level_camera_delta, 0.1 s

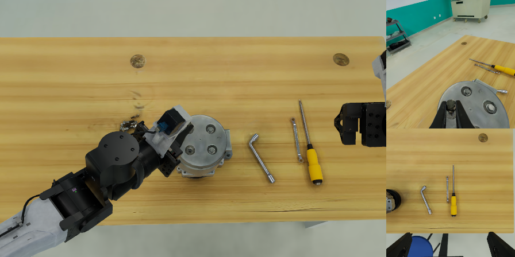R 306 486 232, -1 88 47, 100 0 2, 95. L -16 547 249, 65 30 70, 68 17 -71, 14. Camera 795, 0 91 41, 100 0 0

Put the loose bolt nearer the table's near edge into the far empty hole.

R500500500 L501510503499500501486
